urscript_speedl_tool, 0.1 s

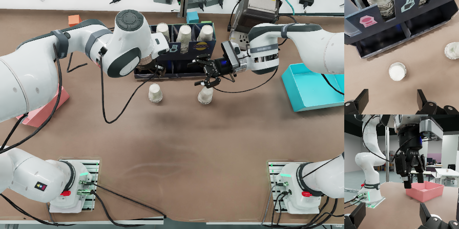R 92 752 431, -96 0 -29, -29 0 96, 87. L -77 756 442, 6 99 15, 93 0 -37, 79. Camera 1033, 2 95 32, 100 -2 0

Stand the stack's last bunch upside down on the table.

halt
